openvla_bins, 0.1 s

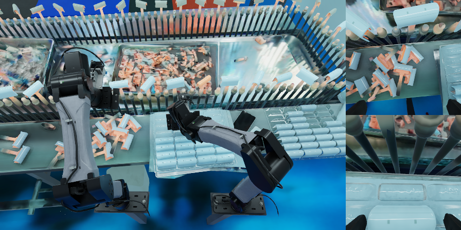R 38 9 921, -8 -22 97, 99 -10 6, 91. L -240 -48 726, 2 7 100, 100 1 -2, 92. Camera 907, 0 -53 -85

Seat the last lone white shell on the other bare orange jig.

128 127 127 130 128 129 255 128 128 128 128 128 128 255
